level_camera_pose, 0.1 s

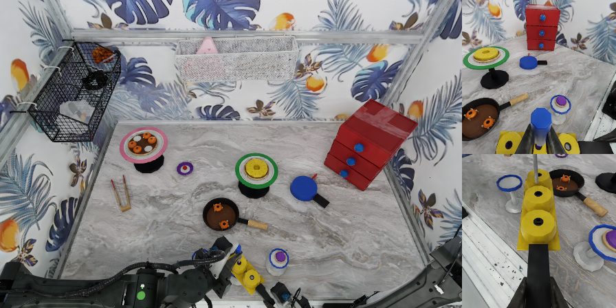R 107 783 144, -55 55 62, 75 0 66, 22. L 17 672 226, 71 31 63, 67 -4 -74, 14. Camera 874, 0 78 62, 100 -1 0
R527696286445555562575500566022 L504668307571531563567496426014

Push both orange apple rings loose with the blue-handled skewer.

R527696286445555562575500566000 L505669307570532564568498426000
